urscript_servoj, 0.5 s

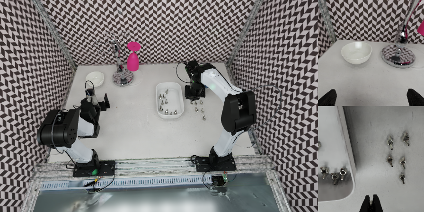R joints 17 100 82 -67 2 22, 327 -214 133, 10 -1 -100, -9 -100 0, 6. L joints 0 91 13 68 -3 -2, 372 317 122, 98 6 -19, 7 -100 3, 91. Camera -184 -2 891, 53 -3 -85, -4 -100 1
servoj([0.2900, 1.7420, 1.4363, -1.1617, 0.0429, 0.3769]) # right
rq_move(237) # right
servoj([0.0000, 1.5869, 0.2301, 1.1837, -0.0601, -0.0325]) # left
rq_move(0) # left

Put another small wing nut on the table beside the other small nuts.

servoj([0.2009, 1.6669, 1.0854, -0.8827, 0.0271, 0.2561]) # right
rq_move(255) # right
